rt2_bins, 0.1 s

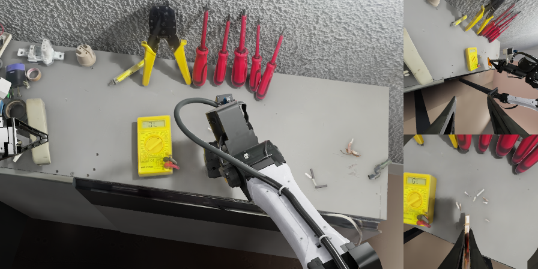R 372 -42 64, 33 22 -92, 37 -92 -9, 7. L 293 287 188, 36 -64 -68, 7 -70 71, 50. Camera 76 -56 1023, 32 6 -94, 19 -98 0

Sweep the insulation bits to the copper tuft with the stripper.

0 127 126 127 125 128 129 255 128 130 129 128 128 128 115
